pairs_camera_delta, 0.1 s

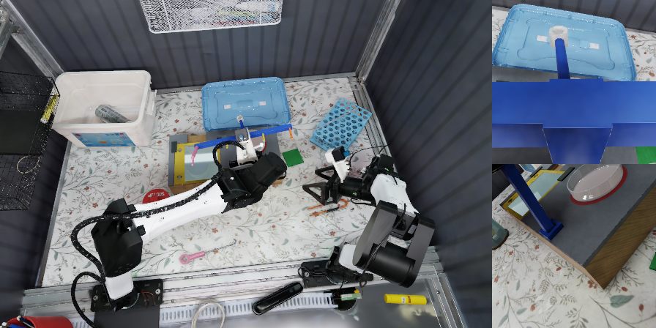R 200 47 871, -83 -16 53, 54 -42 73, 93. L 11 -33 843, 0 -55 84, 97 -19 -13, 14. Camera 923, -2 -46 -89

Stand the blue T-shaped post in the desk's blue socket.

R: position x=+0 y=+0 z=+0 rotation rx=+0.1 ry=-0.1 rz=+0.1 | L: position x=-2 y=+0 z=+5 rotation rx=+1.3 ry=-2.6 rz=+0.9 grip=-14
